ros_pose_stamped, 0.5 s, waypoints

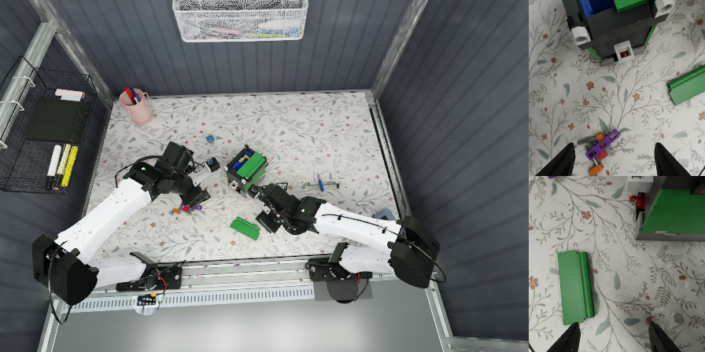R 172 -69 89, 35 42 -84, 77 -64 0, 58. L 237 123 153, 27 -35 -90, -86 -51 -6, 66. Camera -146 -48 965, 46 -3 -89, -5 -100 0
right_pose: {position: {x: 0.1719, y: -0.0692, z: 0.0888}, orientation: {x: -0.867, y: -0.409, z: -0.258, w: 0.119}}
right_gripper: {position: 0.0577}
left_pose: {position: {x: 0.2371, y: 0.1226, z: 0.1533}, orientation: {x: 0.845, y: -0.485, z: 0.208, w: 0.086}}
left_gripper: {position: 0.0657}

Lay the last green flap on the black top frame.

right_pose: {position: {x: 0.1898, y: -0.1028, z: 0.1253}, orientation: {x: -0.797, y: -0.339, z: -0.459, w: 0.197}}
right_gripper: {position: 0.0581}
left_pose: {position: {x: 0.2134, y: 0.0722, z: 0.1180}, orientation: {x: 0.716, y: -0.661, z: 0.181, w: 0.133}}
left_gripper: {position: 0.0669}
